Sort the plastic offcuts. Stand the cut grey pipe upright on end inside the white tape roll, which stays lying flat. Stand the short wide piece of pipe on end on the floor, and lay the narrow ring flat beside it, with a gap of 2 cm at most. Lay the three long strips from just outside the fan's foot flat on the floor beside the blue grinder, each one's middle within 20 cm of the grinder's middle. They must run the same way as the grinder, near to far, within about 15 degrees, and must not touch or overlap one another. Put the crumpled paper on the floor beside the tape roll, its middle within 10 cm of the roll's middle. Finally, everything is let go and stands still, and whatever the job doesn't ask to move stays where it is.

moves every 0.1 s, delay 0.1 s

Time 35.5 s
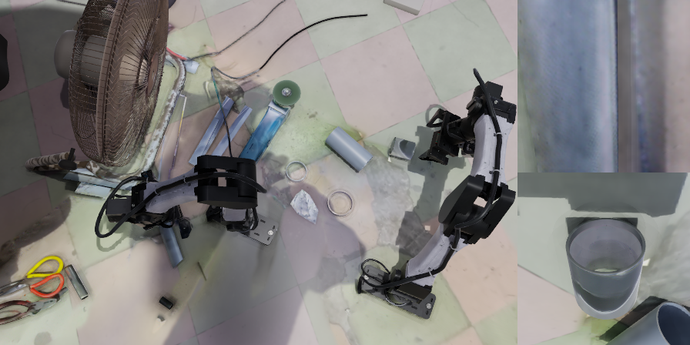C573 R611789360465593511469500405092 L432812317499599513594496534058

L489492501503498503500
L489492501502498504500
L492494501502499503500
L496496501
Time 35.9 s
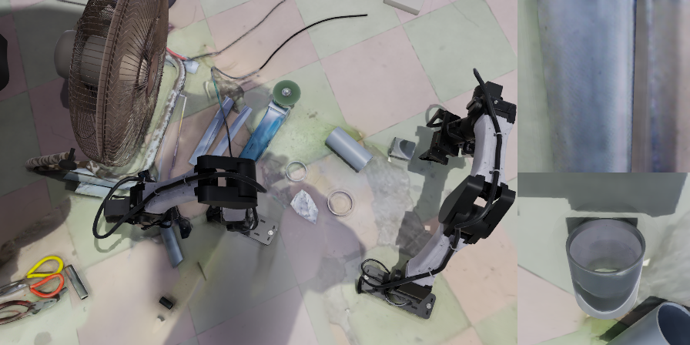C573 R611789360465593511469500405092 L430811317497599515593497536058

L496497500
L498498500
hold
hold
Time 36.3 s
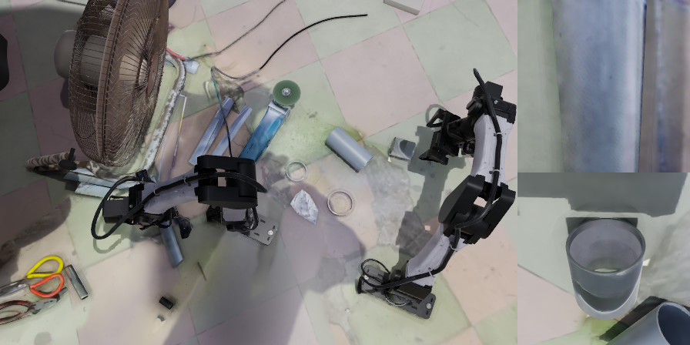C573 R611789360465593511469500405092 L429810317496599516593498536058

hold
R498504500
R497508501
R493519501
R489527501
R485535500
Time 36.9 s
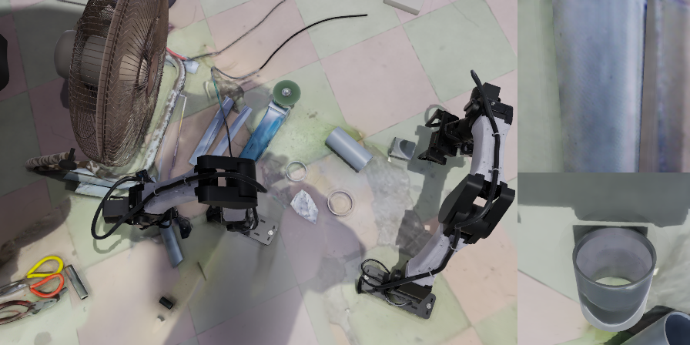C573 R611793361466593513469502405092 L429810317496599516593498536058

R484538500497500501500
R484538499496500501500
R485536499496500501500
R488526498
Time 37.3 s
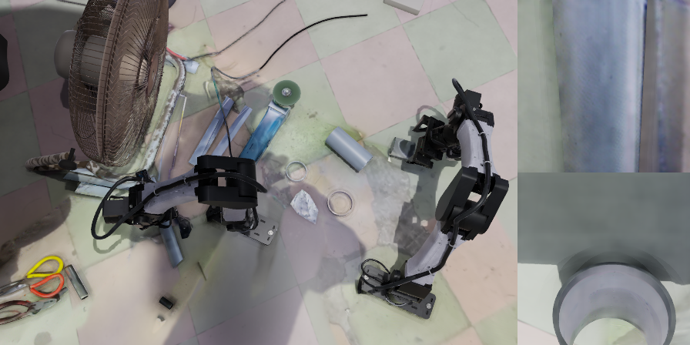C573 R606806362465593512470501404092 L429810317496599516593498536058

R491518498
R495509498
R497504499
R498502498499501500495
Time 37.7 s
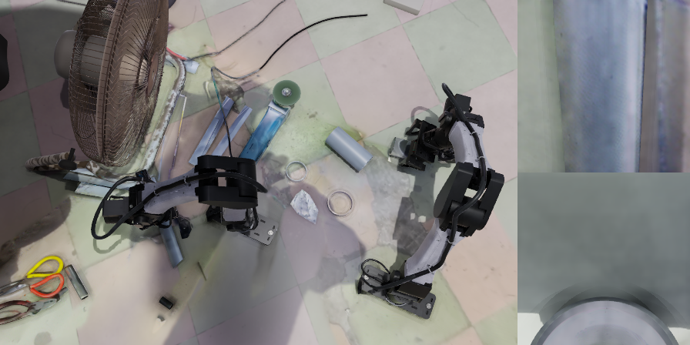C573 R604811362465593511470500404092 L429810317496599516593498536058

R498502499499501500495
R498501499499501500491
R498501499499501500491
R498501499499500500491
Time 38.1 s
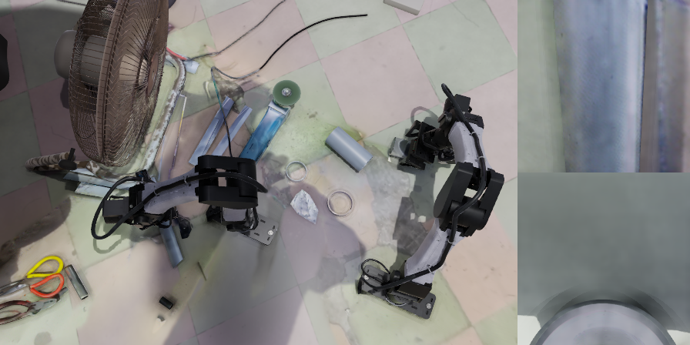C573 R604812362465593511470499405082 L429810317496599516593498536058

R499501499499500500491
R500500499500500500491
R500500499500500500491
R500500499500500500491
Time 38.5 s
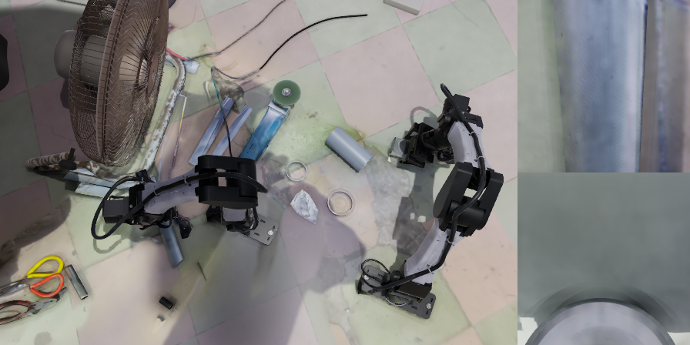C573 R603812362465593510470499405069 L429810317496599516593498536058

R500499500500500500491
R500499500500500500491
R501499501500500499491
R500499500500500500491
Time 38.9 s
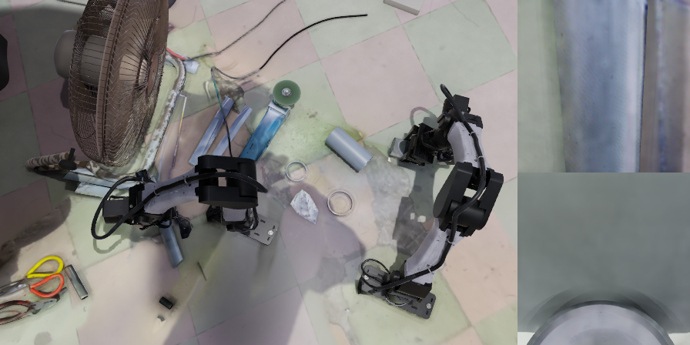C573 R603812362465593510470499405056 L429810317496599516593498536058

R500499501500500500491
R500499501500500500495
R501493501500500499495
R501488501500500499495
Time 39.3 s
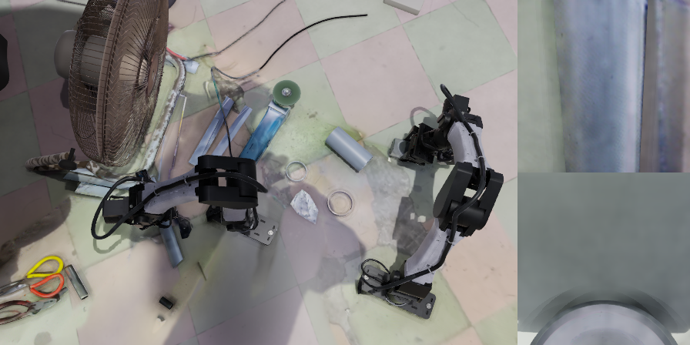C573 R603812362465593510470499405054 L429810317496599516593498536058

R502478503502498495506
R505468508504497490500
R511467513507494477500
R517467516509491466500
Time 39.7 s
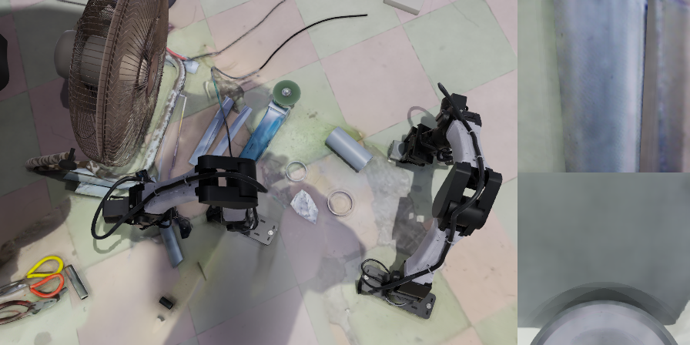C573 R602810360468595505472496404054 L429810317496599516593498536058

R523471518508490457500
R529475519506491452500
R533478518504493449500
R535476519503494447500
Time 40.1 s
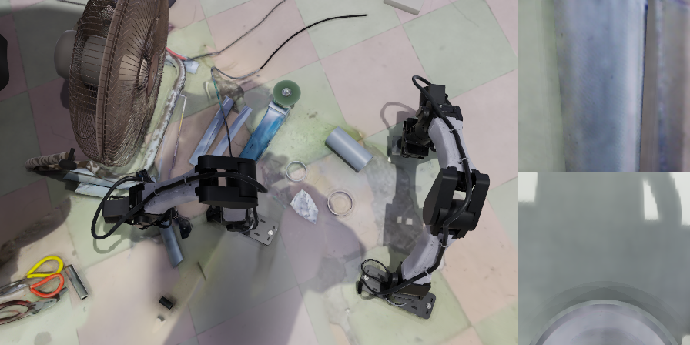C573 R604807364504600506486507401054 L429810317496599516593498536058

R535476520503494446500
R535478521501495446500
R534483518498496445500
R532484516497496445500
